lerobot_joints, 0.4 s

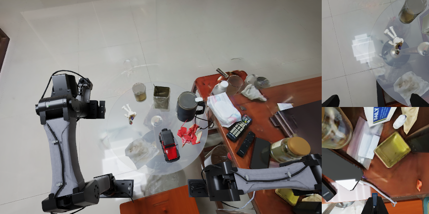R joints -87 68 78 -79 0 -6, 17 -478 234, 4 -35 -94, -99 -15 2, 6. L joints 12 78 99 -85 7 11, 276 283 299, 44 -1 -90, 0 -100 1, 92. Camera -41 16 898, 48 -2 -87, -1 -100 2
{"right_j1.pos": -87.0, "right_j2.pos": 67.9, "right_j3.pos": 78.3, "right_j4.pos": -79.3, "right_j5.pos": -0.3, "right_j6.pos": -5.6, "right_grip.pos": 7, "left_j1.pos": 12.4, "left_j2.pos": 77.5, "left_j3.pos": 99.1, "left_j4.pos": -85.1, "left_j5.pos": 6.8, "left_j6.pos": 10.6, "left_grip.pos": 100}

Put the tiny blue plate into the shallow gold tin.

{"right_j1.pos": -87.2, "right_j2.pos": 68.8, "right_j3.pos": 78.3, "right_j4.pos": -76.4, "right_j5.pos": -1.9, "right_j6.pos": -6.0, "right_grip.pos": 4, "left_j1.pos": 12.4, "left_j2.pos": 77.5, "left_j3.pos": 99.1, "left_j4.pos": -85.1, "left_j5.pos": 6.8, "left_j6.pos": 10.6, "left_grip.pos": 100}
